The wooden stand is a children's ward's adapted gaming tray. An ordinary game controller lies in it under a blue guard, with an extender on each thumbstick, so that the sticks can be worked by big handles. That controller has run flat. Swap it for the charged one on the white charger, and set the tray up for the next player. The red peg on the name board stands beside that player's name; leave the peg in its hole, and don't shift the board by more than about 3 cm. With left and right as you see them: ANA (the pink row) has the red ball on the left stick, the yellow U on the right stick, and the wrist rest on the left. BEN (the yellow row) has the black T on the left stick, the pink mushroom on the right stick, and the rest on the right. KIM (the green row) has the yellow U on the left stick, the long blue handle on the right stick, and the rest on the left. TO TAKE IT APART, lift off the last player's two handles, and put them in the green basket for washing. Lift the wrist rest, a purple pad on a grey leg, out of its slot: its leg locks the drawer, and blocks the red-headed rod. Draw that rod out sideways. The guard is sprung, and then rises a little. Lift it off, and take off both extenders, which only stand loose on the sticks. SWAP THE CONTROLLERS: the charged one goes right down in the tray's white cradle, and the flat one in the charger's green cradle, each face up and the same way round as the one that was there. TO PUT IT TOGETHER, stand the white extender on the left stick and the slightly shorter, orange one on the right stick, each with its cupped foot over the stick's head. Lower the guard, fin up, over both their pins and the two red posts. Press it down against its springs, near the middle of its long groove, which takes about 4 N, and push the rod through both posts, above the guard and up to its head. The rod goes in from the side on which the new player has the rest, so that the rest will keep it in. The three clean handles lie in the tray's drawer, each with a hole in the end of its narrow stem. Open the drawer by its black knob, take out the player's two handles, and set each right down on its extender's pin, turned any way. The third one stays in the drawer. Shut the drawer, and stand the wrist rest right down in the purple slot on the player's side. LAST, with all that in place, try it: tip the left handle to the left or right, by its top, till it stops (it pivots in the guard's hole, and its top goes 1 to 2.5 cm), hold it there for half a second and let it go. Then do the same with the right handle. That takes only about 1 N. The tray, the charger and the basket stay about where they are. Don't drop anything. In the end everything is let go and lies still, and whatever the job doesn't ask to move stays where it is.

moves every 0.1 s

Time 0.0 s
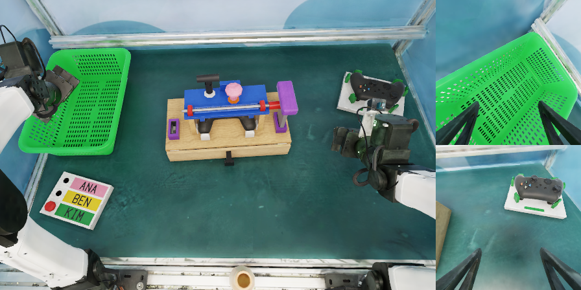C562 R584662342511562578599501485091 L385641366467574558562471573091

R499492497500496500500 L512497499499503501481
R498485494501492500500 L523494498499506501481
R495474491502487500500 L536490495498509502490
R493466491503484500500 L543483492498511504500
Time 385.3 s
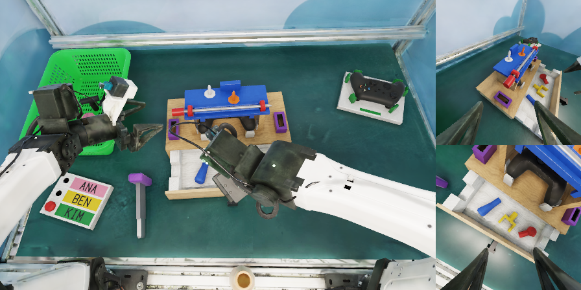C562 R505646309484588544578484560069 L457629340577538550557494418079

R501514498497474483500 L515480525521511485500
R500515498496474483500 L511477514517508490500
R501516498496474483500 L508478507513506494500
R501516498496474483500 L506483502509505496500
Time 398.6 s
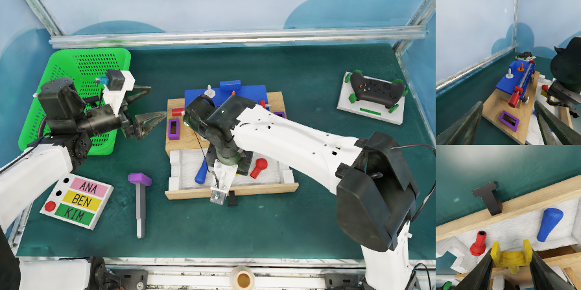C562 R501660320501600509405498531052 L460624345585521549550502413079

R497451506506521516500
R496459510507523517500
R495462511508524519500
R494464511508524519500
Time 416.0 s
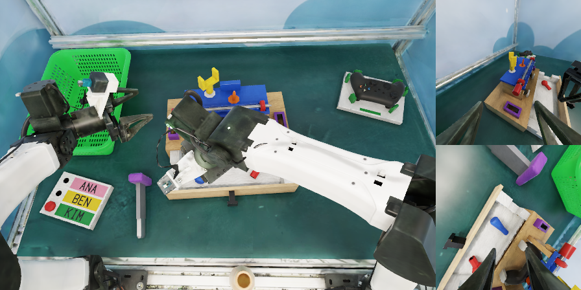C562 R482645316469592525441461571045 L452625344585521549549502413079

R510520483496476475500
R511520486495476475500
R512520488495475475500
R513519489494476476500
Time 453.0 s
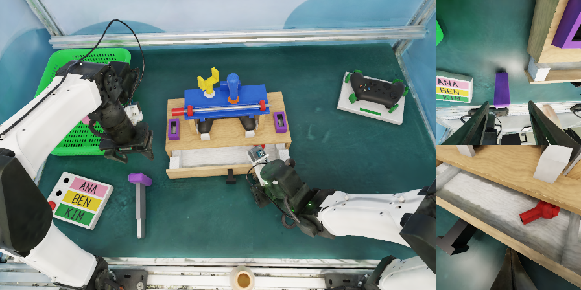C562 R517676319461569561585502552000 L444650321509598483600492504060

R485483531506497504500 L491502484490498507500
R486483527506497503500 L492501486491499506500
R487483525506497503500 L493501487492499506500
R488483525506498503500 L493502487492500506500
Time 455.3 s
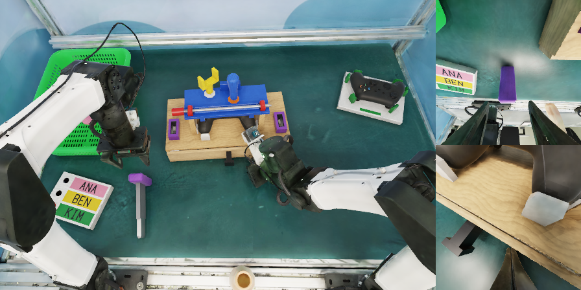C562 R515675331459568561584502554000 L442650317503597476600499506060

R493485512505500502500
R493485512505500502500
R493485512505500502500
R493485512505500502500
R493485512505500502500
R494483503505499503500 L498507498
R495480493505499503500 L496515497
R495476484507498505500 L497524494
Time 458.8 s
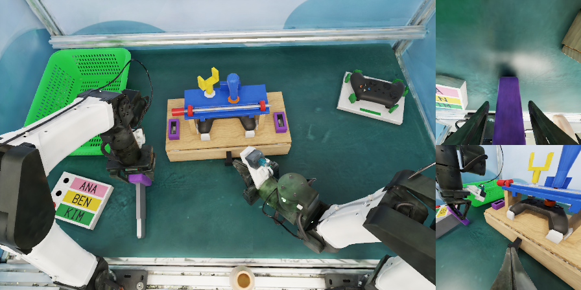C562 R503656319433523570572501569000 L442665313502597476600499505060

R504512489497497497500
R502509491498498498500
R501507492498498499500
R501507493
R502507493
R502507493
R502507493
R502507493
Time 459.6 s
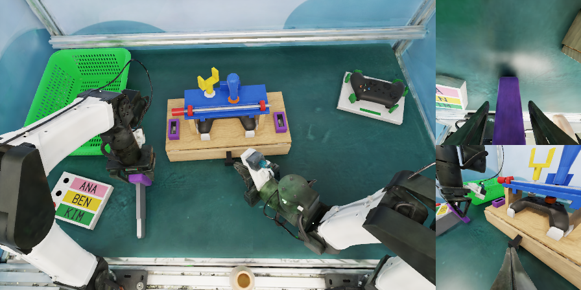C562 R504657318432524570572501570000 L442665313502597476600499505060

R502507493
R501506494
R499503496
R499501497
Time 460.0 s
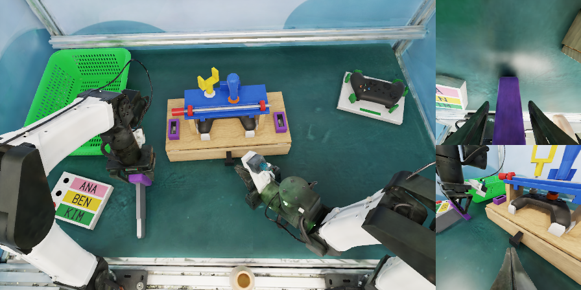C562 R504658317432526569571501570000 L442665313502597476600499505060

hold
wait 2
L500500500500500500495
L500500500500500500495
L500500500500500500490
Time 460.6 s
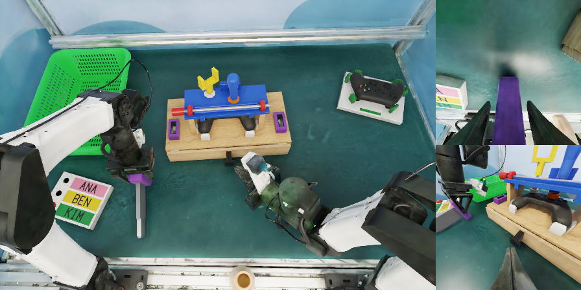C562 R504658317432526568571501571000 L442665313502597476600499505054

L500500500500500500490
L500500500500500500490
L500500500500500500490
L500500499500500500490
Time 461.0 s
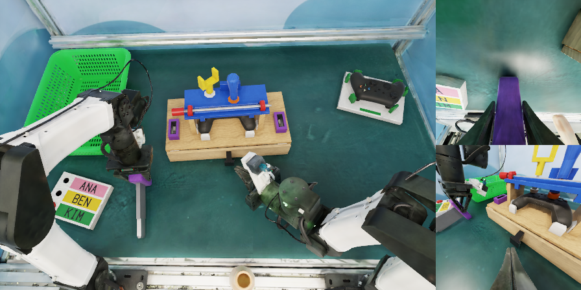C562 R504659317432526568571501571000 L442665313502597476600499505039

L500500499500500500490
L500500500500500500490
L500499500500500500490
L500499500500500500495
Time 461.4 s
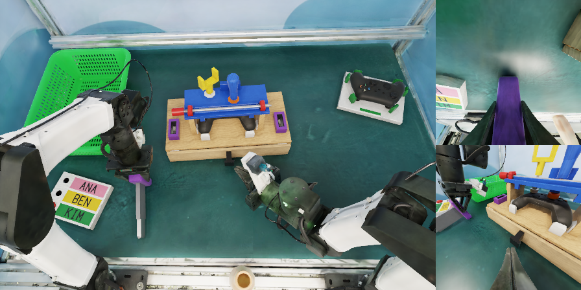C562 R504659317432526568571501571000 L442665313502597476600499505036

L500499500500500500495
L500488500500500500495
L500477500500500500505
L501463502502500500500
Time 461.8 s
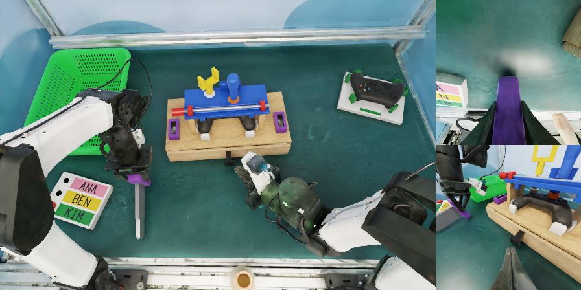C562 R504659316432526568571501571000 L442663313502597475600499505036

L502453506505501500500
L504453510511502502500
L506458512515503503500
L507463514518504505500
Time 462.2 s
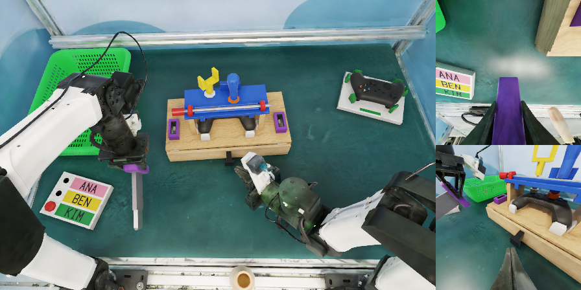C562 R504659316432526568571501571000 L444650316502599487600498502036

L507466520521504506500
L507467525524503507500
L507466530527503506500
L507465535529503506500
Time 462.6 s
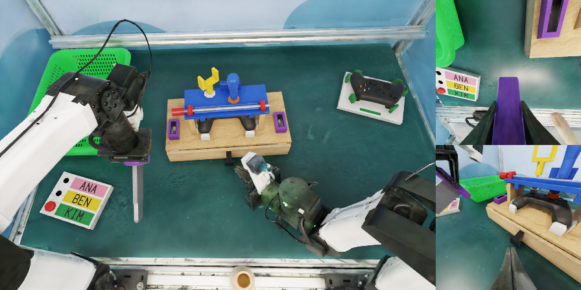C562 R504659316432526568571501571000 L447642318498600506600503497036

L508463538531503505500
L509462540532502505500
L510460541533501504500
L510458543534500502500
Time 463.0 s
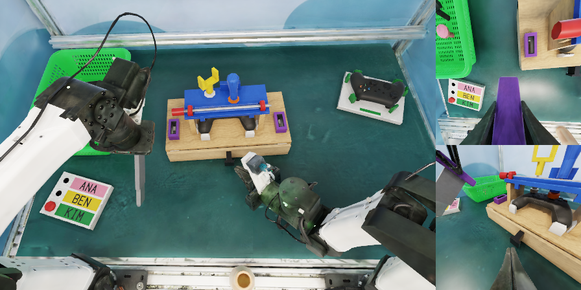C562 R504659316432526568571501571000 L450633323495596529599507493036

L509457543535499501500
L510456543535498500500
L510457542535497499500
L511456542535496497500
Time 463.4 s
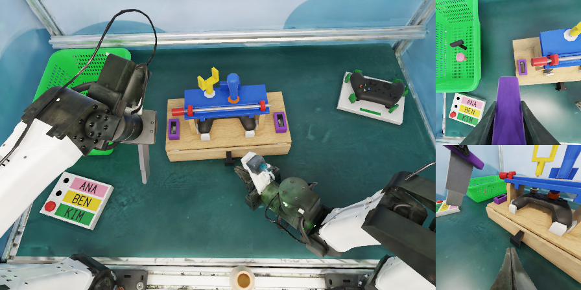C562 R504659316432526568571501571000 L453625330496585552599509493036

L511454542536495496500
L512450543537495495500
L513446543538495495500
L514445543538495494500
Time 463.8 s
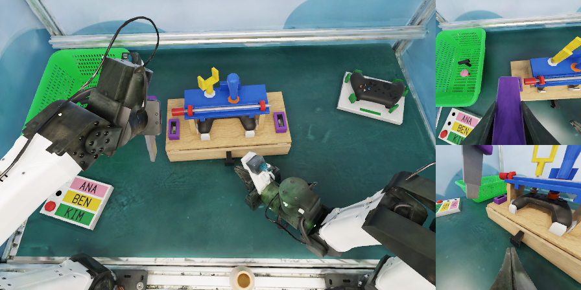C562 R504658317432526568571501571000 L456618337497571571600508496036

L514445541538495494500
L513455534531496495500
L510463526525497495500
L509470521520497496500
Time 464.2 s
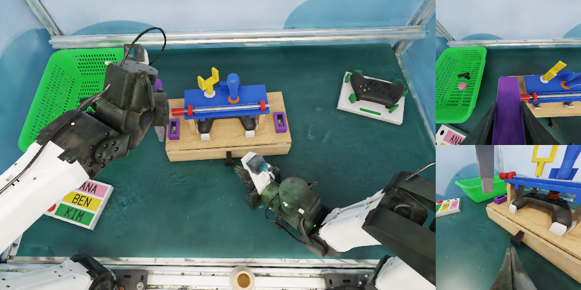C562 R504658317432526568571501571000 L459614342498557582600506499036

L508475517517497496500
L508477516516497496500
L508479516515497496500
L507479515514497496500
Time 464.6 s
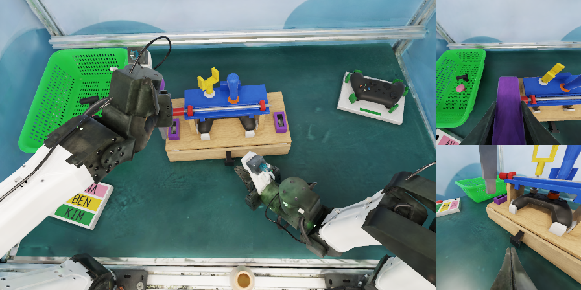C562 R504658317432526568571501571000 L461615343498554584600506499036

L506477515513497496500
L505477514513497496500
L504477514512497497500
L504478514511498497500
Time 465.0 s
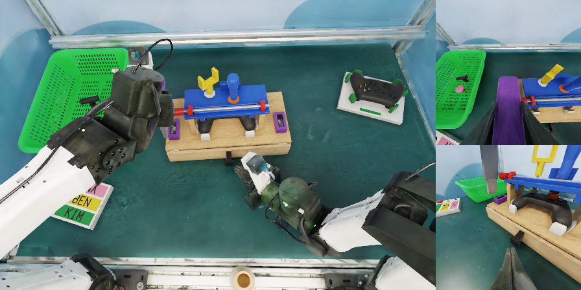C562 R504658317432526568571501571000 L461615343498553585600505499036

L504478513511498497500
L504478513511498496500
L504478513511498496500
L504478513511498496500
L504478514511498497500
L504478513511498497500
L504479513510498497500
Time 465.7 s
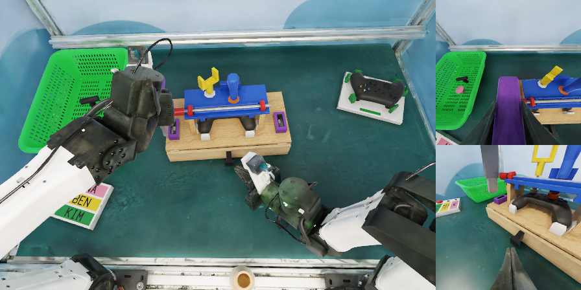C562 R504658317432526568571501571000 L461614344498552585600505500036

L504481512510498497500
L504481512509498497500
L504481512509498497500
L504482511509499497500
L504482511509499497500
L504482511509499497500
L504482511509499497500
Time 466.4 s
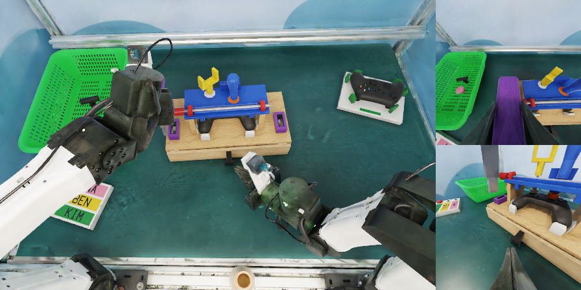C562 R504658317432526568571501571000 L461614344497551586600505500036

L504482511509499497500
L504483510508499497500
L503486508507499498500
L503489506505499498500
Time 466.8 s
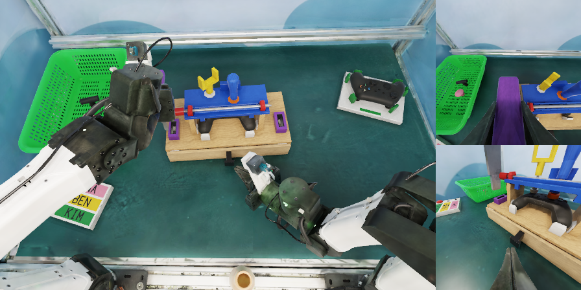C562 R504658317432526568571501571000 L461612345497548588600504501036

L503490505504499498500
L503492504504500498500
L503491504504500498500
L503491504504500498500
